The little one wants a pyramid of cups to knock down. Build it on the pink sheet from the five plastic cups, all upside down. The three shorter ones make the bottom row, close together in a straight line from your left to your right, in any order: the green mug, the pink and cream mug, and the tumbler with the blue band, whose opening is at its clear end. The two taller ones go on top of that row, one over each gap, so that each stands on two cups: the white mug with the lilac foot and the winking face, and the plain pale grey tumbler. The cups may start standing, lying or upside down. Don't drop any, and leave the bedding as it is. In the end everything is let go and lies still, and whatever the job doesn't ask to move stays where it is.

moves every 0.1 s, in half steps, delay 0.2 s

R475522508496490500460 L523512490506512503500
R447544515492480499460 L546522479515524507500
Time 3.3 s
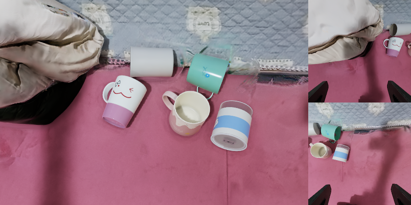C567 R575600287507587549599498490092 L426598301505586551600499491093

R414570526484460498476 L570524473533544513500
R396580530479444494493 L580520472550562519500
R393582534477430490500 L578518474561574524500
R393590540473418489500 L576520479563582528500
R395592540471410487500 L577522483561588532500
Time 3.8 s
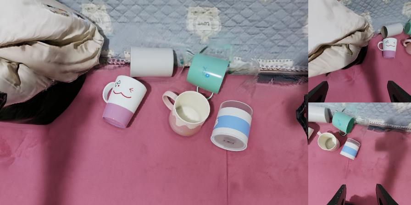C567 R561612291497591540599498514047 L437604299513573567595510471093

R393590538471404487500 L579524484562592534500
R389588537473402489500 L585518484566598536500
R387580539475402492500 L588518479568600536500
R391568537480412496500 L592514473572602535500
R395564536484422500500 L595510467574604533500
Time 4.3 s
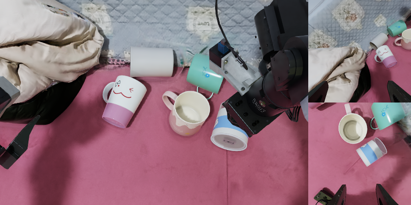C567 R539633299490599511575500566046 L450608298541544580565548441093

R418546528492444503500 L601508460575606533500
R438528520496462504500 L604510456577606531500
R463506514502480504500 L604516454573600529500
R477494510503488506500 L604516450569592526500
R484492506503492506500 L582508454558572519500
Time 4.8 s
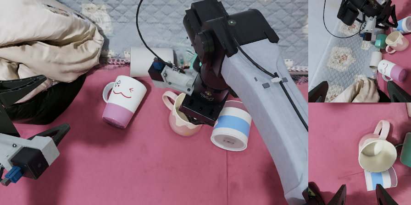C567 R523646305492600495544508589046 L466611295577523559515584448093

R485494508503494506500 L561504462550552513500
R486494505502496504500 L536498474533532507500
R486494505500496504500 L520498482520518504500
R486496503 L511496487510512501500
R490500501 L509496489506510499500
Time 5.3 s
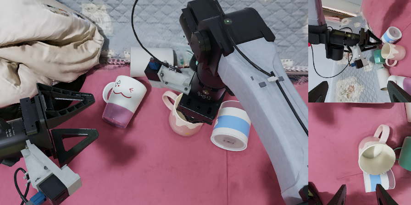C567 R522646305491600496541507591046 L479614291592520534489596473093

R494500499 L507496489506508497500
L507496489504508498500
L505500489502506500500
L503500494
L502500496
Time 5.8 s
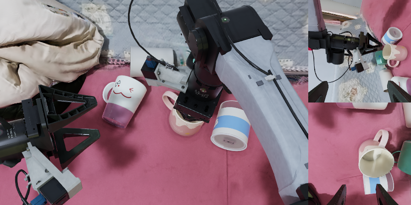C567 R521646306489599496540508591046 L480614290593519532489597477093

hold
hold
hold
hold
hold
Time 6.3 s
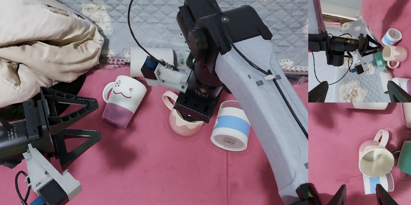C567 R521646306489599496540508591046 L480614289593518531488597478093

R500516496
R499530490498500500500
R498556484
R498570478494500499500
R496566480
R496560482
R497550488
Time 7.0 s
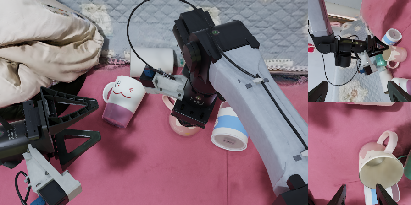C567 R520655305490599495539509592046 L480614289593518531488597478093

R499548488
R499538490498504500500
R501534490
R501526488
R501520490
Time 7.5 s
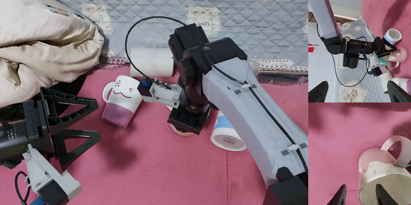C567 R518663306489599496538507592046 L480614289593518531488597478093

R503518488
R503516490
R503516490
R503516490
R503512490
R501506494
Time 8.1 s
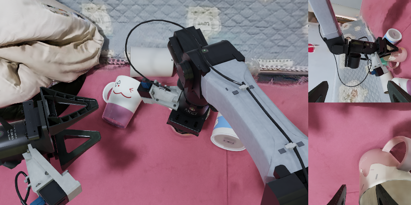C567 R518665305489599496538508592046 L480614289593518531488597478093

hold
hold
hold
R500498500502500502460
R500498500502500502460
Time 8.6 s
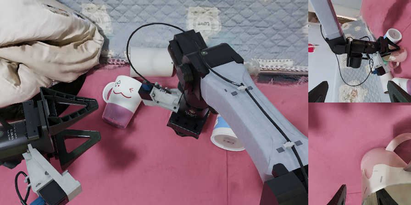C567 R518666304490599494540509591046 L480614289593518531488597478093

R502496500502500500477
R502494500502500500495
R502494502
R502494500
R502494502
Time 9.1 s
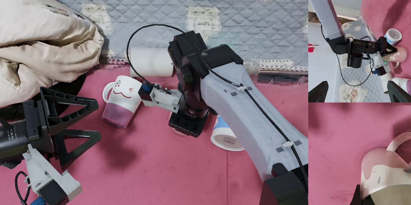C567 R518666304489599494540510591005 L480614289593519531488597478093

R506470501503504506496
R510444501505506512496
R497410486506520542496
R486380477511534569496
R472372464509544594496
R456378458506544606496
R443386449499542613496
R439388446493538615496
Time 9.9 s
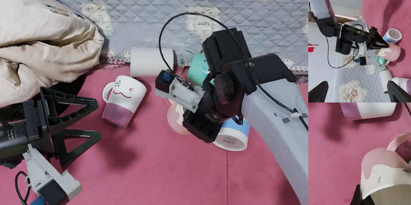C567 R518651299458591506550518585005 L480614289593519531488597478093

R441386445490534609496
R444388443484528604496
R454396444479524592496
R465410445470520583496
R471416449465518574496
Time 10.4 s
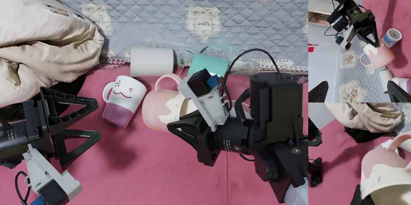C567 R507631293415542531548540578005 L480614289593519531488597478093

R470418455462516568496
R477428470463514554496
R489440491466518541496
R499466510472518525496
R504480516483514514496
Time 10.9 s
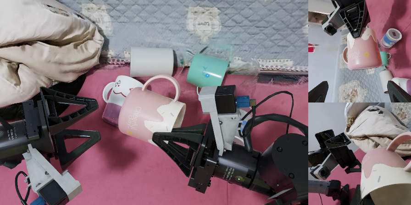C567 R501613283407503537531561573005 L480614289593519531488597478093

R506490516491510507496
R505490512498508504496
R503490510500506502496
R503490510502506502496
R503490508
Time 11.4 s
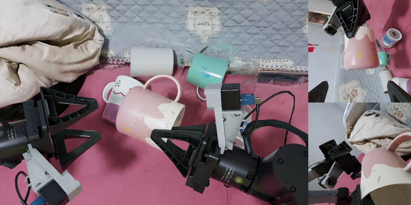C567 R501610284409500541529571564005 L480614289593519531488597478093

R500490504
R500492502
R500494500
R500492500
R500494500
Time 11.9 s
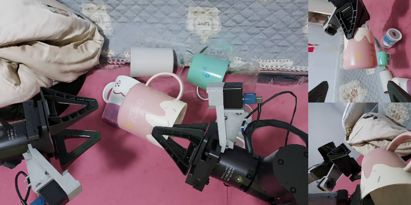C567 R501610285410499544530571564005 L480614289593519531488597478093

R500494500
R500494500
R500494500
R500494500
R500494500
R500494500
R500494500
R500494500
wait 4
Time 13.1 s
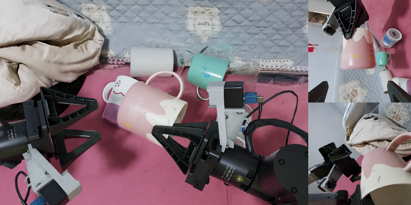C567 R501609285410499544530571564005 L480614289593519531488597478093

L515506505496504498500
L527512507494506497500
L546516516493508495500
L556524521487506493500
L546528520485502495500
L532528517484496500500
L523522514490494499500
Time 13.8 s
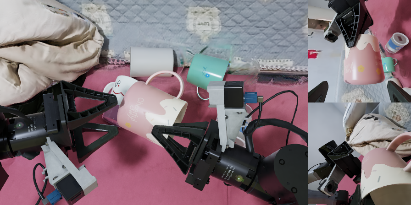C567 R501609285410499544530571564005 L489613291596514524490598481093

L525520514492494501500
L526524516492496501500
L526522516492496501500
L524518516494494501500
L523514514496494500500
